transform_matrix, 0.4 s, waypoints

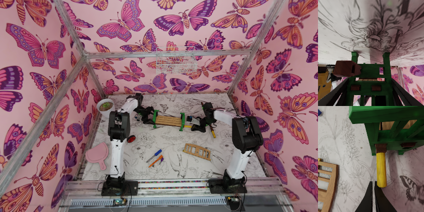R 353 -167 40, 3 53 -85, 99 -16 -6, 7. L 432 110 66, -10 -71 -70, 99 -14 0, 80. Camera -125 71 887, 64 0 -77, -2 -100 -2
right matrix: 0.164 0.986 0.031 0.353 0.831 -0.155 0.534 -0.167 0.531 -0.062 -0.845 0.040; gripper: 0.007
left matrix: 0.101 0.990 -0.103 0.432 0.692 -0.144 -0.707 0.110 -0.715 0.001 -0.699 0.066; gripper: 0.080

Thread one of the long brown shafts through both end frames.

right matrix: 0.157 0.984 0.079 0.365 0.839 -0.175 0.516 -0.165 0.521 -0.015 -0.853 0.044; gripper: 0.006
left matrix: 0.099 0.990 -0.104 0.433 0.694 -0.143 -0.706 0.110 -0.713 -0.002 -0.701 0.066; gripper: 0.039
